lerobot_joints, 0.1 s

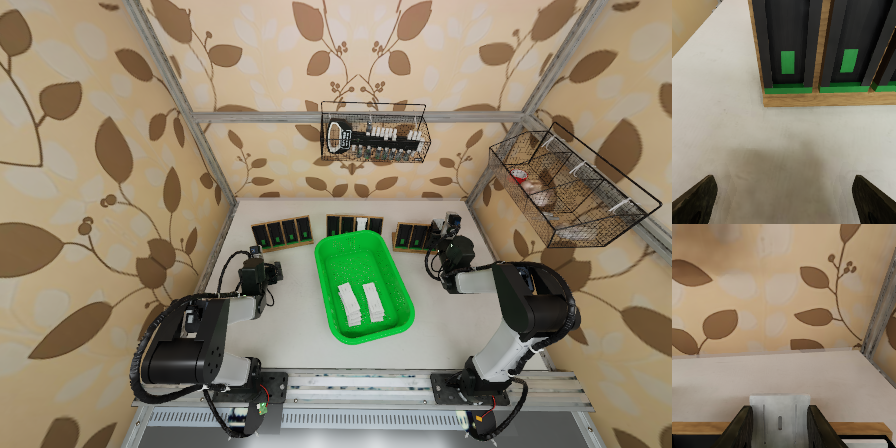R joints 2 105 38 63 7 0, 482 -309 148, 99 -8 -7, -8 -100 0, 38. L joints 1 87 22 31 -10 -7, 361 340 43, 80 19 -56, 22 -97 -2, 94. Camera -47 61 792, 63 1 -77, 1 -100 -1
{"right_j1.pos": 1.9, "right_j2.pos": 105.1, "right_j3.pos": 38.2, "right_j4.pos": 63.3, "right_j5.pos": 6.6, "right_j6.pos": 0.4, "right_grip.pos": 41, "left_j1.pos": 0.7, "left_j2.pos": 87.4, "left_j3.pos": 21.7, "left_j4.pos": 31.3, "left_j5.pos": -10.2, "left_j6.pos": -6.7, "left_grip.pos": 100}

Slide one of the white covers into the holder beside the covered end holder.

{"right_j1.pos": 1.9, "right_j2.pos": 105.2, "right_j3.pos": 38.2, "right_j4.pos": 63.4, "right_j5.pos": 6.6, "right_j6.pos": 0.4, "right_grip.pos": 36, "left_j1.pos": 0.7, "left_j2.pos": 87.4, "left_j3.pos": 21.7, "left_j4.pos": 31.3, "left_j5.pos": -10.2, "left_j6.pos": -6.7, "left_grip.pos": 100}
